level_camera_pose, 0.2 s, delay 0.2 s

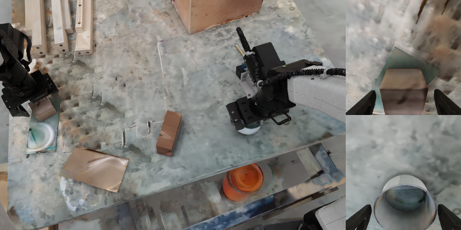R 192 673 334, -6 98 18, 94 0 34, 94. L -376 680 375, 0 100 0, 81 0 59, 80. Camera 718, -1 89 45, 100 2 0
R548668333494598518594500534094 L406670344500600500581500559080

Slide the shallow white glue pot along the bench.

R548671333495599515594500534094 L406671343501600499582500558080
